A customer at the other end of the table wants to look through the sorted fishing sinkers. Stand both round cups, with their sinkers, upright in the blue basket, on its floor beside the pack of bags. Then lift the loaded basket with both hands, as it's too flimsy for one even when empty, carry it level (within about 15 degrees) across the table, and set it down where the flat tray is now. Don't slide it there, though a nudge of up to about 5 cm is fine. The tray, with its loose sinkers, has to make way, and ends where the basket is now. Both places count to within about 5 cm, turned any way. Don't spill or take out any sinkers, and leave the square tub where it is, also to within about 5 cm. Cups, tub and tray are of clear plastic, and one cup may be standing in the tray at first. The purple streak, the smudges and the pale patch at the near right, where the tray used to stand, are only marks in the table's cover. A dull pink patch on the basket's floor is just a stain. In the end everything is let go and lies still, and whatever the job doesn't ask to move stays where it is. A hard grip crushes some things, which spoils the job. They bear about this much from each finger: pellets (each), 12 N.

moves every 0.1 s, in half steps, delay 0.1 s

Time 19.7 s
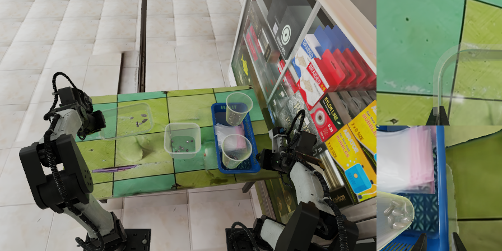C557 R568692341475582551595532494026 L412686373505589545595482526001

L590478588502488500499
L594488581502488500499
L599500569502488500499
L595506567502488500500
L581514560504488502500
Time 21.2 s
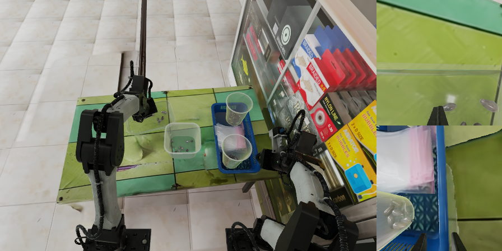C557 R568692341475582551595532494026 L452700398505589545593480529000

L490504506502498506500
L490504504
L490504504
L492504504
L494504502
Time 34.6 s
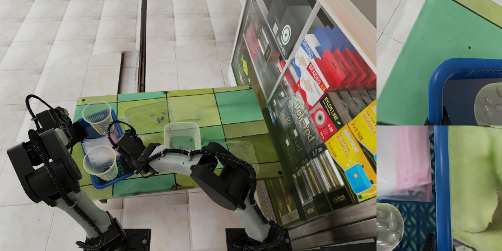C557 R445703339456584532588532535010 L386698371495577564588473539004

R502504508 L500498508
R502504508 L498496506
R504504506 L498498502
R504504504
R506504502
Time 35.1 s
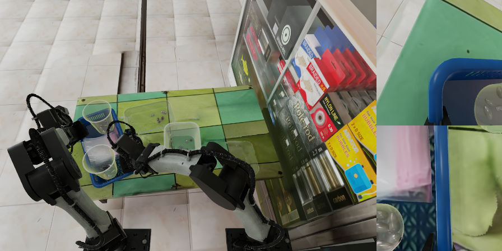C557 R444703339457583534588532534010 L386698372495576565588473538004

R506504500
R506504500
R506506498 L502500496
R506506498 L502502496
R506504498 L502502496
R506506498 L502502496
R506504498500500496523 L502502496498498496528
R506504498500500496523 L502500496498498496528
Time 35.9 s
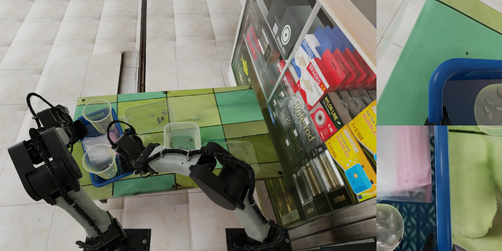C557 R444703340456583535588532535012 L386698373494576565589474538007

R508506496496502496517 L504500494498500496520
R520510501492508496500 L502502490
R532468502492512496500 L501462480
R538426498492510496500 L497418470
R551382490492510496500 L508370458502508500500
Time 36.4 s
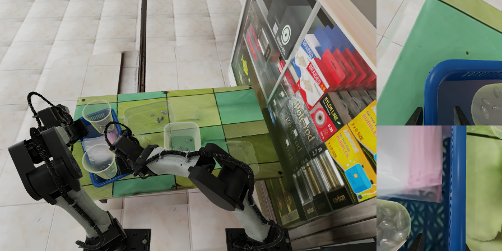C557 R443703339455582535586530540031 L387698373495577563588474539031

R559340491494512500500 L512330451508516504500
R597338485498518498511 L541338436512540511500
R633362478498526492511 L572372425509562514500
R676410468497530482514 L602414423505578514500
R702454462493532476508 L613434429505588516500
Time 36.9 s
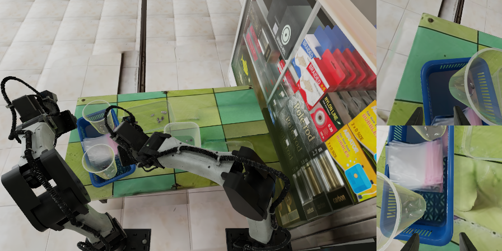C557 R452676336455581538587531538044 L390670366498574568595480524031

R712476460491532474509 L625438450509590518500
R708474462493530478505 L632430468513592519500
R704464462495526482506 L646436497517592521500
R702464458497522484500 L661448520517594521500
R702468456495520484506 L663488526517592519500
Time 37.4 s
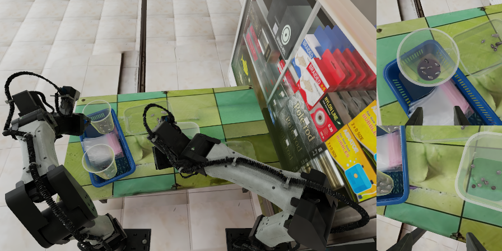C557 R485666330466584542593524527056 L411659363523573564596493473031

R701476449495516482500 L649518523515588519500
R699480445493514480507 L633558518513586517500
R695484439491512478505 L625584518513584517500
R689488433487512477511 L621604518515584517500
R686494427485512475508 L619612518517584519500
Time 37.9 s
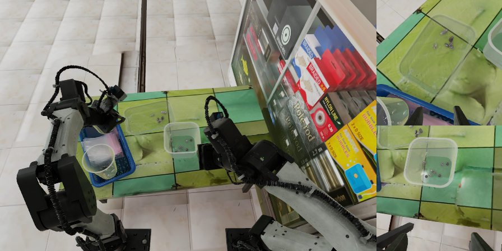C557 R520654327475582551597520516068 L441666371544575549568508427031

R680496422483516473515 L607606519517576515500
R670488420485516475512 L595600519517568513500
R644490423487512477514 L563580515516546507500
R618498425489506481508 L539562512512528503500
R561524437488494489505 L518536505510516498500
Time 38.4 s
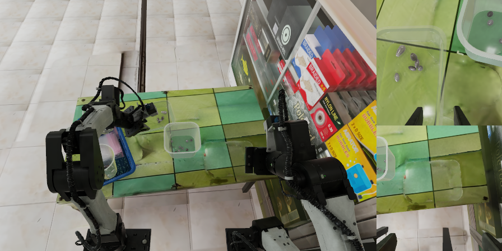C557 R557649320498585553600506494090 L462685376554578533532518407031

R520538451490488496500 L510520496506510496500
R488536463492484502500 L509516486502508496500
R487534469490490506500 L509516482498506496500
R489522475494496506500 L509516478496506496500
R491520476494500506500 L509518478494506496500
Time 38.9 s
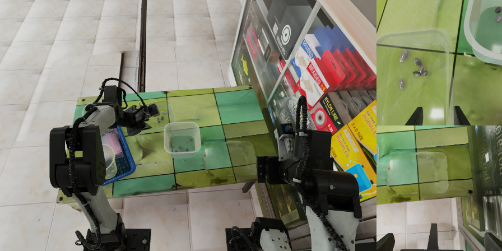C557 R563651316501585552600500498093 L463687378554577535528523407031

R491520476494502506500 L509514480496504496500
R493518476494502506500 L509506488498504494500
R493516478494502506500 L506502492498502494500
R495510484496502506500 L506496498
R496508490496502504500 L502496500
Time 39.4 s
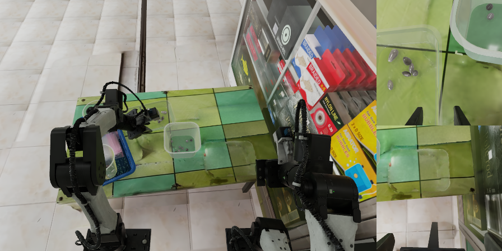C557 R562652314500586551600501499093 L464689376555577532527521406031

R498506494
R500502496
hold
hold
hold
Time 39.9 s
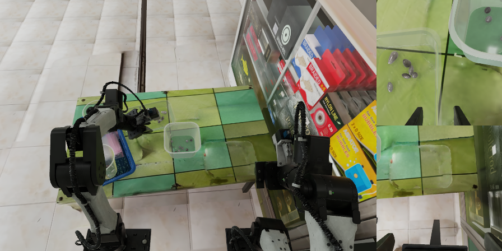C557 R562653313499587550600502499093 L464689376556576532527520406031

hold
L506514506
L513528515500502502500
L515542517
L519550517
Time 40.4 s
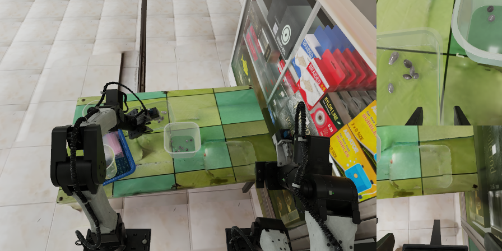C557 R562653313499587550600502498093 L465691377557576532526521406031

L513538517
L507528514
L504516510
L502510506
L500510502498496502493
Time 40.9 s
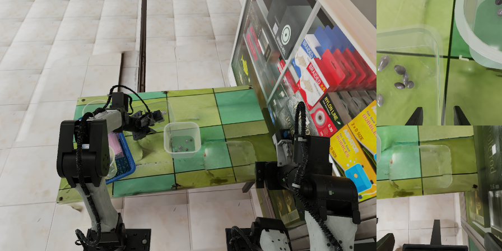C557 R562653313499587550600502498093 L467696379557575532524522405031

L500510500496496502493
L500512498496496502493
L500510498
L498508498498498502494
L496506500498498502495
